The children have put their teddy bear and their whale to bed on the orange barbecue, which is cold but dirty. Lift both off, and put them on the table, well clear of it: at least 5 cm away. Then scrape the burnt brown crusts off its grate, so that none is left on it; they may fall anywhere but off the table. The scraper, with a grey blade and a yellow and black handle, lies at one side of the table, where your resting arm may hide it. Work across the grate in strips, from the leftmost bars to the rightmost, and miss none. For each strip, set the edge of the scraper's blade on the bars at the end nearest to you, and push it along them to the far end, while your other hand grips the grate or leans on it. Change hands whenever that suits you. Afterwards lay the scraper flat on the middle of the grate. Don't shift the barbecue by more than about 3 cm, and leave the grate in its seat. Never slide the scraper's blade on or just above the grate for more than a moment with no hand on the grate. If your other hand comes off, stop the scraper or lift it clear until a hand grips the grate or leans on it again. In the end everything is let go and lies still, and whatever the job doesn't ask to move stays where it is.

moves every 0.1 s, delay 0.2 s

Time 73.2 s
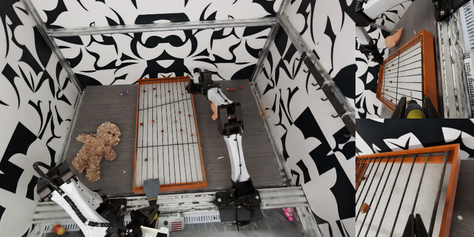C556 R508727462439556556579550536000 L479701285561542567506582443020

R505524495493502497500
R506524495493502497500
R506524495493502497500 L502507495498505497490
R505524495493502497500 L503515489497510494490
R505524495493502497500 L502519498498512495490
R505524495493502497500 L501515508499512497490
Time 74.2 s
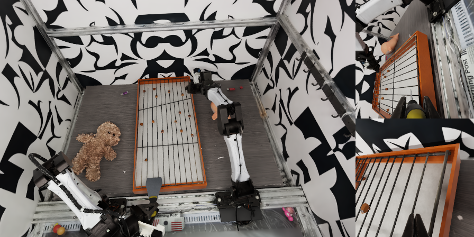C556 R508727462439556556579550536000 L478707289569541560501582442020

R506524495493502497500 L509501526500511498490
R505524495493502497500 L511499526500512497490
R505524495493502497500 L511498527501513495490
R505524495493502497500 L512498526501513494490
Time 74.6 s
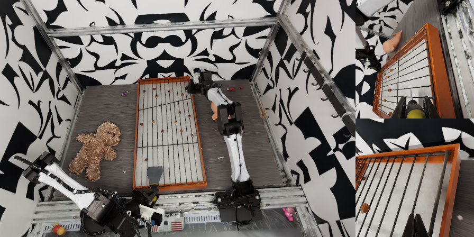C556 R508727462439556556579550536000 L477707301570541559501582442020

R505524495493502497500 L512497525501513494490
R505524495493502497500 L512495523501513493490
R505524495493502497500 L513493523502514492490
R506524495493502497500 L513491522503514491490
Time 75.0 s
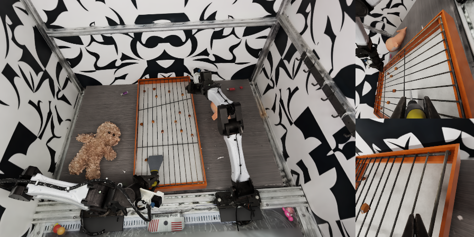C556 R508727462439556556579550536000 L476707317571539559502582443020

R506524495493502497500 L513489524505514491490
R505524495493502497500 L514487525506514491490
R505524495493502497500 L514486531507513491490
R505524495493502497500 L513484535509513490490
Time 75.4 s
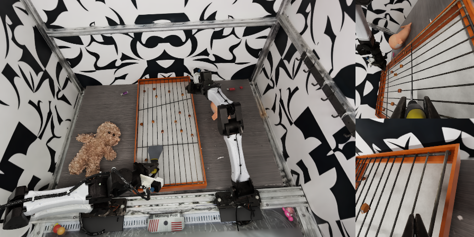C556 R508727462439556556579550536000 L475707328571538559503582443020

R505524495493502497500 L510485542509512491490
R505524495493502497500 L508485547509512492490
R506524495493502497500 L506486552508510493490
R506524495493502497500 L504488556507509494490
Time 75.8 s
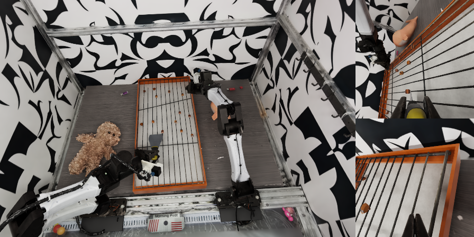C556 R508727462439556556579550536000 L475708346573535559503584446020

R506524495493502497500 L502493558505508495490
R505524495493502497500 L501496560504507496490
R505524495493502497500 L499499563503506497490
R505524495493502497500 L499502563502506497490
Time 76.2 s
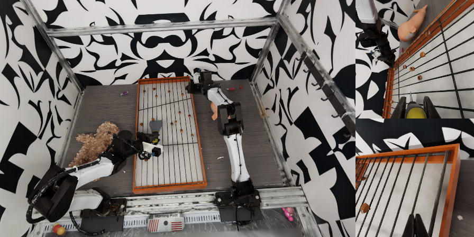C556 R508727462439556556579550536000 L474709365573534559503585447020

R505524495493502497500 L498504563501505498490
R505524495493502497500 L497507562500505498490
R505524495493502497500 L496509562499505498490
R506524495494502497500 L496511562498505498490
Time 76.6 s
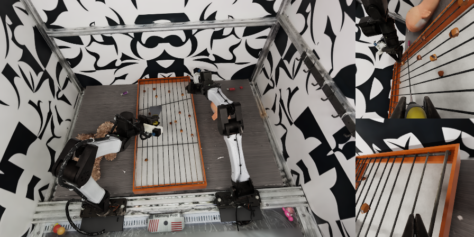C556 R508727462439556556579550536000 L472710393573532560504586449020

R505524495493502497500 L496509563498505499490
R505524495493502497500 L496508564498504499490
R505524495493502497500 L495489560505504499490
R506524495493502497500 L494470556512503499490
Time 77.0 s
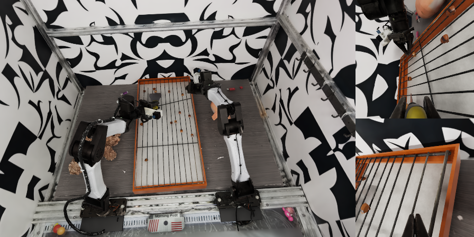C556 R508727462439556556579550536000 L471710415573531561504587451020

R506524495493502497500 L498451513512502498490
R505524495493502497500 L505433472511502497490
R505524494493502497500 L516433432507502497490
R505524495493502497500 L524428412507502496490
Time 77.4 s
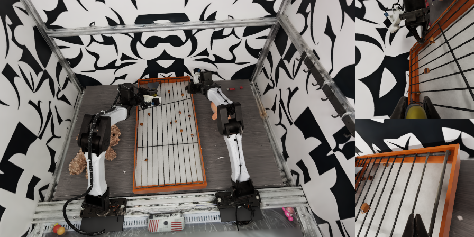C556 R508727462439556556579550536000 L467707433571530563505588453020

R506524495493502497500 L529440405509502495490
R505524495493502497500 L526461404508500494490
R505524495493502497500 L520482407505497495490
R505524495493502497500 L517490410503495495490
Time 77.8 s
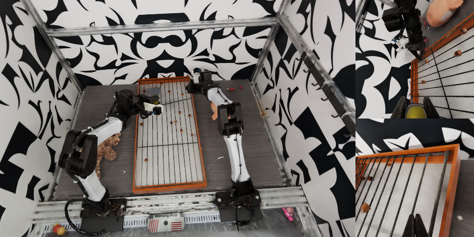C556 R508727462439556556579550536000 L474693405572530562505588452020

R506524495493502497500 L516485412504493494490
R506524495493502497500 L514482413504492493490
R505524495493502497500 L512484415503491493490
R505524494493502497500 L509489419501490493490
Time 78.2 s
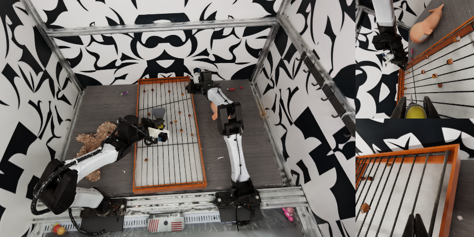C556 R508727462439556556579550536000 L481695372572533562504586449020

R505524494493502497500 L505495426499489493490
R505524495493502497500 L500499433498488494490
R505524495493502497500 L496502439497487494490
R505524495493502497500 L494503442496486494490
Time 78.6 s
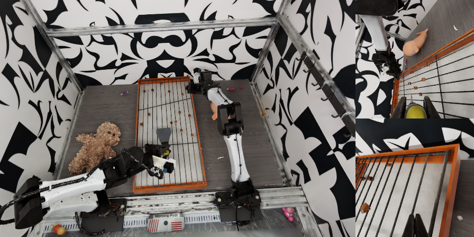C556 R508727462439556556579550536000 L489693340573532560505586449020

R505524495493502497500 L491504442496486494490
R506524495493502497500 L491504441496485494490
R506524495493502497500 L494503440497487493490
R505524495493502497500 L498500440498488492490
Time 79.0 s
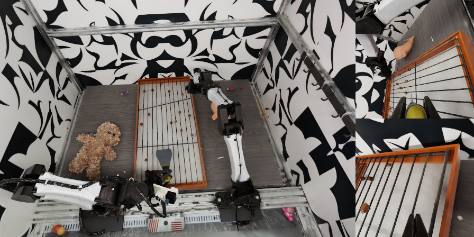C556 R508727462439556556579550536000 L490697317572536560503584447020

R505524495493502497500 L499504449499490492490
R505524495493502497500 L500508457500493493490
R506524495493502497500 L499509473502495496490
R505524495493502497500 L499507483504497498490
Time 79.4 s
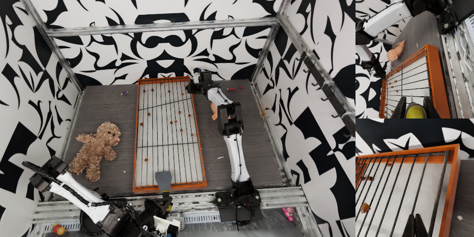C556 R508727462439556556579550536000 L491701292570538561500585447020

R505524495493502497500 L499500493503497497490
R505524495493502497500 L500495498501498496490
R506524495493502497500 L500492501500498495490
R505524495493502497500 L501492501500498495490
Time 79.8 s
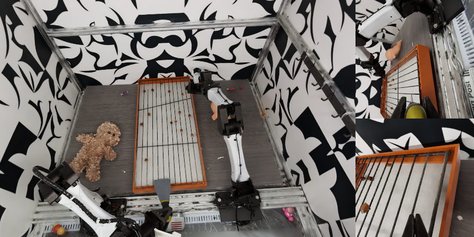C556 R508727462439556556579550536000 L491707284567538564499587450020

R505524495493502497500 L502491500500499495490
R505524495493502497500 L502491500500499495490
R505524495493502497500 L502493500500499495490
R505524495493502497500 L502494499499499496490
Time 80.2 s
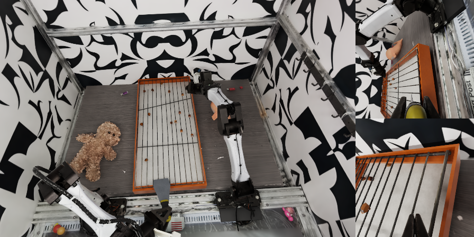C556 R508727462439556556579550536000 L491706284567537564500587450020

R506524495493502497500 L501495499499500497490
R506524495493502497500 L501497499
R505524495493502497500
R505524495493502497500
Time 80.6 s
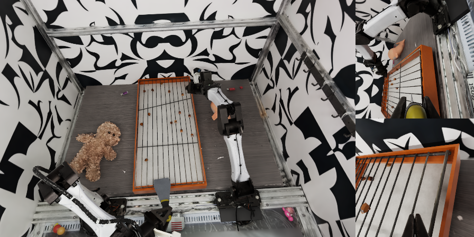C556 R508727462439556556579550536000 L491705284567535565502587451020

R505524495493502497500
R506524495493502497500
R505524495493502497500
R505524495493502497500
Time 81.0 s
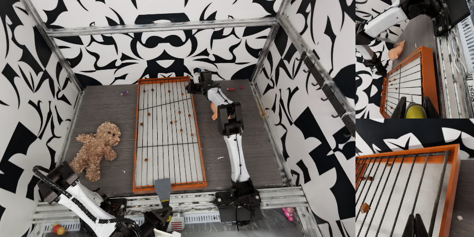C556 R508727462439556556579550536000 L491704284568535565504586450020

R505524494493502497500
R505524495493502497500
R505524495493502497500
R506524495493502497500
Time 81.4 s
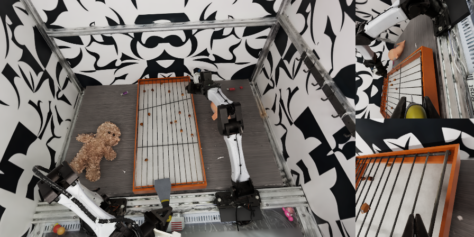C556 R508727462439556556579550536000 L491704284568535565504586450020

R506524495493502497500
R505524495493502497500
R505524494493502497500
R505524494493502497500
R506524495493502497500
R505524495493502497500 L502505496499503498490
R505524495493502497500 L505508491497507495490
R505524495493502497500 L505513489497511495490
R506524495493502497500 L506514487496514495490
R506524495493502497500 L508508502496514497490
R506524495493502497500 L509502516497513498490
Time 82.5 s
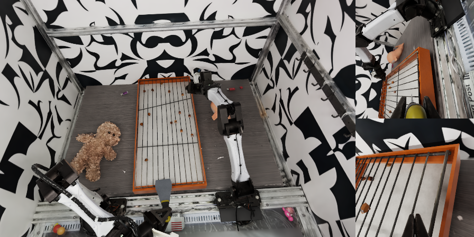C556 R508727462439556556579550536000 L490708284572533561502587450020

R505524494493502497500 L510497531496512497490
R505524494493502497500 L510498538497512497490
R505524494493502497500 L509499538497512497490
R505524495493502497500 L510499535498513497490
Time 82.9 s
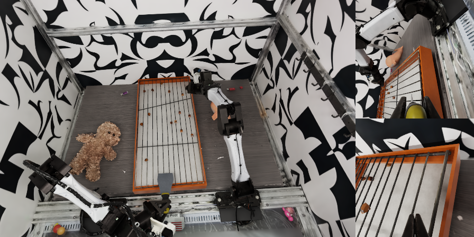C556 R508727462439556556579550536000 L489709293577532556501586449020

R505524495493502497500 L510499531498513497490
R505524495493502497500 L510498529499513497490
R506524495493502497500 L510497527499513497490
R506524495493502497500 L510497527499513496490
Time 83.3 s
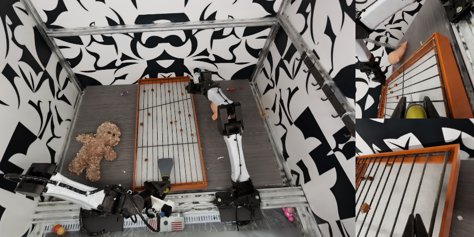C556 R508727462439556556579550536000 L489709311577531555502586449020

R506524495493502497500 L510496528499513495490
R505524494493502497500 L510495529500513495490
R505524494493502497500 L510495531500513495490
R505524495493502497500 L510494533501514495490
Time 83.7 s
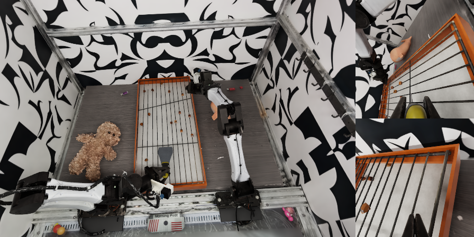C556 R508727462439556556579550536000 L488709324577531555502586449020

R505524495493502497500 L509494540500513496490
R505524495493502497500 L509494545500512497490
R505524495493502497500 L508496551499511497490
R506524495493502497500 L507499553499511497490
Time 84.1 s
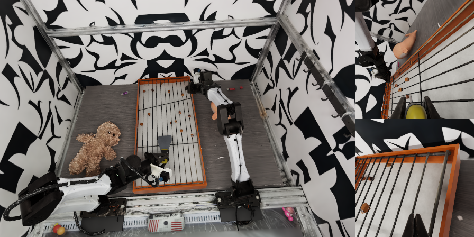C556 R508727462439556556579550536000 L486710343578530555502587450020

R506524495493502497500 L506501555498510497490
R505524495493502497500 L505503556498509497490
R505524494493502497500 L504505557497508498490
R505524495493502497500 L502507558496508498490
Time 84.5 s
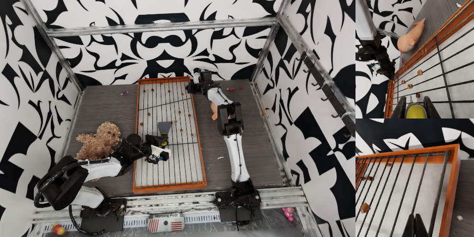C556 R508727462439556556579550536000 L485710365578529555503587450020

R505524495493502497500 L501508559495507498490
R505524495493502497500 L500510559494507499490
R506524495493502497500 L500512558494507499490
R506524495493502497500 L500514558493507499490
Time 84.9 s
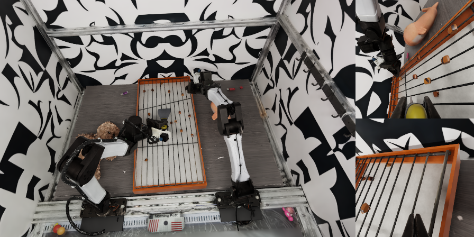C556 R508727462439556556579550536000 L483710388578529555503587451020

R505524495493502497500 L499516558493506499490
R505524494493502497500 L498518558492506499490
R505524494493502497500 L498512560496506499490
R506524495493502497500 L498506563499506498490
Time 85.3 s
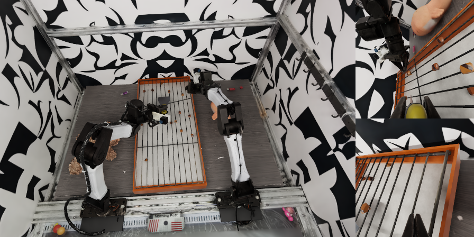C556 R508727462439556556579550536000 L482710407578528555503587451020

R505524495493502497500 L496485552506505498490
R505524494493502497500 L495464539513504498490
R505524494493502497500 L503449494509504498490
R506524495493502497500 L513440460505504496490
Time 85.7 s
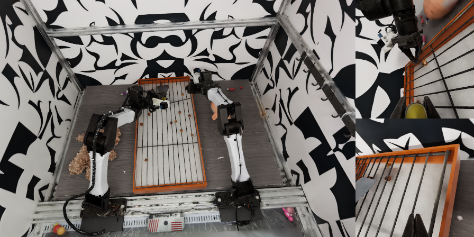C556 R508727462439556556579550536000 L480709431577527557504588453020

R506524495493502497500 L520445429501504496490
R505524494493502497500 L526443415501504495490
R505524494493502497500 L528456412503503494490
R505524494493502497500 L524474415502501494490
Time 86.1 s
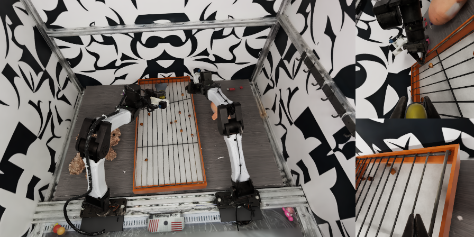C556 R508727462439556556579550536000 L481698420577527558504589454020

R506524495493502497500 L520491418501498495490
R505524495493502497500 L519494420500497495490
R505524495493502497500 L518489421501496494490
R505524494493502497500 L518483422502495493490
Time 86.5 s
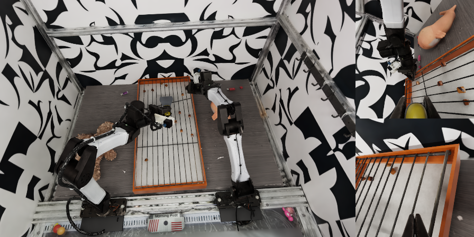C556 R508727462439556556579550536000 L489694389578529556503587451020

R506524495493502497500 L516483424502494492490
R506524495493502497500 L515488425500493493490
R505524495493502497500 L512494426497492494490
R505524494493502497500 L509498426495491495490
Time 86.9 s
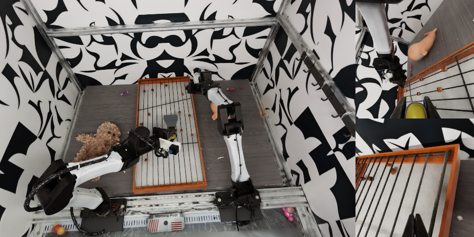C556 R508727462439556556579550536000 L496693359578528556504588452020

R505524494493502497500 L505501429495490495490
R506524495493502497500 L502504432494489496490
R505524495493502497500 L500505433494489497490
R505524494493502497500 L500505432494489497490
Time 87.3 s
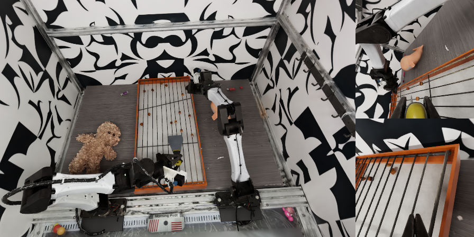C556 R508727462439556556579550536000 L501694329579528555504586450020

R505524494493502497500 L501506433495490497490
R506524495493502497500 L505507434496491496490
R506524495493502497500 L507510446497493496490
R505524495493502497500 L507513455497494496490
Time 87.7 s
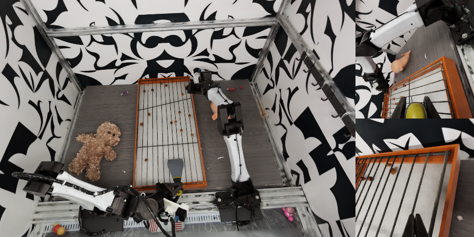C556 R508727462439556556579550536000 L502698304578532554501585448020

R505524494493502497500 L505512471500495498490
R505524494493502497500 L503509481502496500490
R506524495493502497500 L503502491501496499490
R505524495493502497500 L504498496500497498490
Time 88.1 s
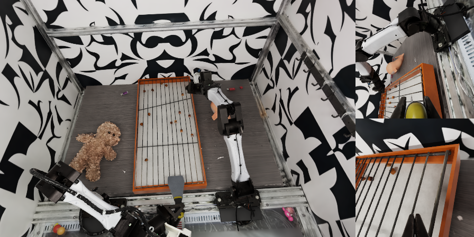C556 R508727462439556556579550536000 L503704286576533556500586450020

R505524495493502497500 L505496498499498498490
R505524494493502497500 L505496497498499498490
R506524495493502497500 L506497496498499498490
R506524495493502497500 L506496496498499498490
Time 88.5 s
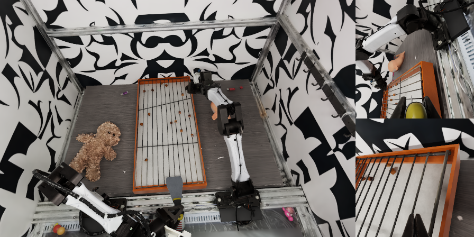C556 R508727462439556556579550536000 L502705285575532558501587452020

R505524495493502497500 L505497497
R505524494493502497500 L503499498
R505524494493502497500
R506524495493502497500
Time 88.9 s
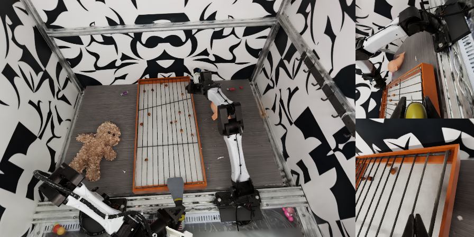C556 R508727462439556556579550536000 L503704284575531559503587450020

R505524495493502497500
R505524495493502497500
R505524494493502497500
R506524495493502497500 L501506495499504498490
R506524495493502497500 L502512491497507496490
R506524495493502497500 L501517500498510497490
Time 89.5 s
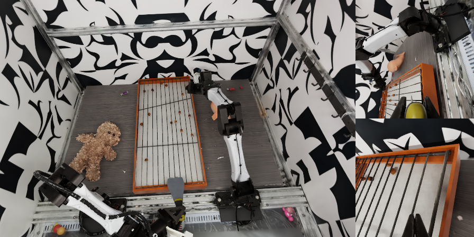C556 R508727462439556556579550536000 L504704284575532559503587450020

R505524494493502497500 L500520511499513500490
R505524494493502497500 L500513530499513500490
R505524494493502497500 L501501546498511498490
R505524495493502497500 L500500553498511497490
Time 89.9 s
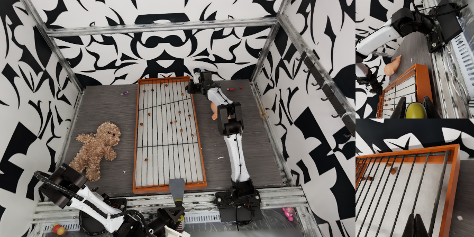C556 R508727462439556556579550536000 L503710286578531554499587450020

R505524495493502497500 L500502551499511498490
R505524495493502497500 L501503545499513498490
R506524495493502497500 L501503543499513498490
R506524495493502497500 L500503541499513498490
